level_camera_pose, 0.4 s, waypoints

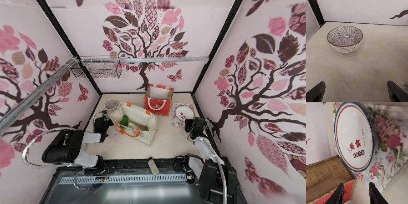R 289 704 364, -1 63 78, 2 78 -63, 42. L -392 722 424, -9 39 92, 99 -1 10, 96. Camera 799, 0 77 64, 100 0 0
R572676341499563578502578437042 L402680356491539592599499510096

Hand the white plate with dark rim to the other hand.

R579686344505564577495577436041
